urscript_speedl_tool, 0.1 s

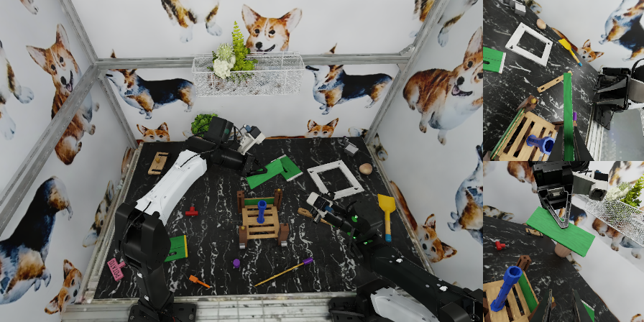R 168 646 412, -79 -2 62, 54 -51 67, 20. L 58 607 475, 86 51 5, 37 -56 -74, 8. Camera 891, -1 76 64, 100 1 0

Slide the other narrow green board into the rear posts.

speedl(in_tool([-0.081, -0.038, -0.037, 0.05, -0.20, 0.66]), a=5) # right
rq_move(201) # right
speedl(in_tool([-0.036, -0.043, 0.041, 0.08, -0.23, 0.64]), a=5) # left
rq_move(255) # left
